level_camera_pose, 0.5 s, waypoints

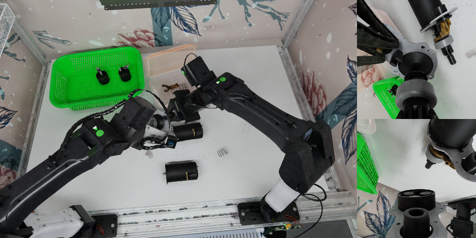R -36 662 346, -66 75 -1, 36 31 -88, 27. L -110 633 301, 14 81 57, -34 58 -74, 25. Camera 847, -1 89 45, 100 1 0
R491665337434575499536531412027 L472658325514581557466558426025

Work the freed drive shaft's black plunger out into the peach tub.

R488657332426567493537533413000 L472658325515581557467559426000
